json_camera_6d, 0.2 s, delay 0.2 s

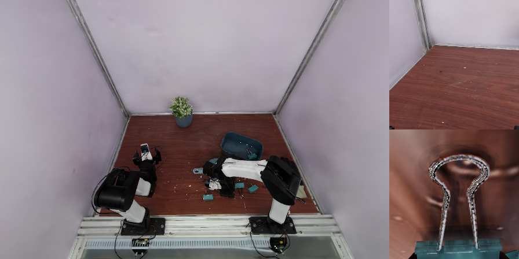R 189 329 828, 34 66 66, 23 -75 62, 50. L -273 120 886, -33 -64 69, 94 -20 27, 87. Camera 874, -1 -64 -77
{"right": {"position": [0.189, 0.329, 0.828], "rotation": [-0.910, 0.059, 0.410, 0.234, -0.745, 0.625], "gripper": 0.050}, "left": {"position": [-0.273, 0.120, 0.886], "rotation": [0.035, -0.740, -0.671, 0.944, -0.195, 0.265], "gripper": 0.087}}

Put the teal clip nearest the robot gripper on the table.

{"right": {"position": [0.189, 0.330, 0.827], "rotation": [-0.910, 0.060, 0.411, 0.234, -0.745, 0.625], "gripper": 0.063}, "left": {"position": [-0.273, 0.120, 0.886], "rotation": [0.035, -0.740, -0.671, 0.944, -0.196, 0.265], "gripper": 0.087}}
